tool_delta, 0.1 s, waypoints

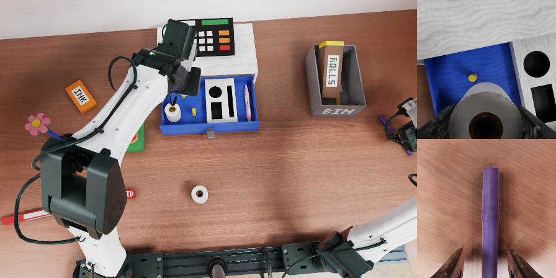R 557 768 281, -18 93 33, 87 -1 49, 34. L -65 645 380, 9 90 42, 99 -2 -16, 43. Camera 786, 0 95 32, 100 0 0

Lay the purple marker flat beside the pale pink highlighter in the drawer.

R500501500498500500500 L501482551503498496457
